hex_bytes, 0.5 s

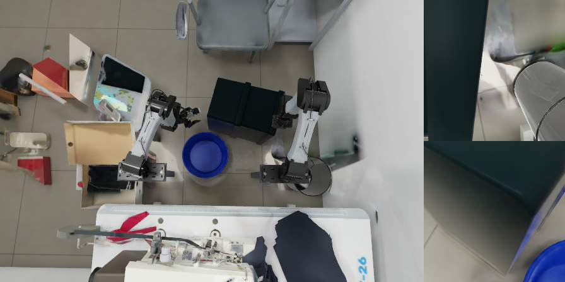R -91 1319 367, 75 60 29, 35 1 -94, 60. L 392 1232 289, 19 98 -4, 97 -20 -12, 0. Camera 1705, 0 99 16, 100 0 0

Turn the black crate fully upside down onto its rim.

7FF80B7F88008008005588078037FE82F803820FFF
